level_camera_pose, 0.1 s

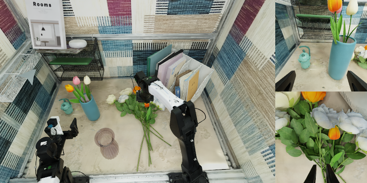R 38 760 538, -8 97 24, 100 8 2, 20. L -372 690 360, -5 10 99, 100 0 5, 92. Camera 886, 0 78 63, 100 0 0
R510690384492597524600508502020 L407672340495510599600500505092

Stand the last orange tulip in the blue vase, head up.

R514692384499598519600502499020
